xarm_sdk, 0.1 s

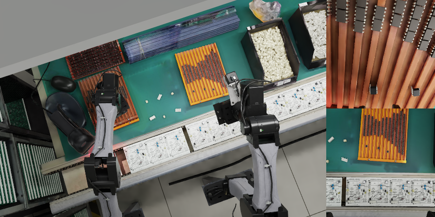R 280 -277 316, 46 -2 -89, 1 -100 2, 92. L 424 95 61, 0 0 -100, 24 -97 0, 26. Camera 149 -5 1337, 18 -6 -98, -33 -94 0
right.set_servo_cartesian([280.0, -276.9, 315.6, 178.5, -27.5, 1.3])
right.set_gripper_position(850)
left.set_servo_cartesian([424.2, 94.8, 61.1, 179.9, 0.2, 13.8])
left.set_gripper_position(242)

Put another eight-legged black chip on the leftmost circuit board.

right.set_servo_cartesian([279.9, -276.8, 315.7, 178.5, -27.5, 1.3])
left.set_servo_cartesian([429.8, 103.0, 63.9, 180.1, 0.0, 13.1])
left.set_gripper_position(247)
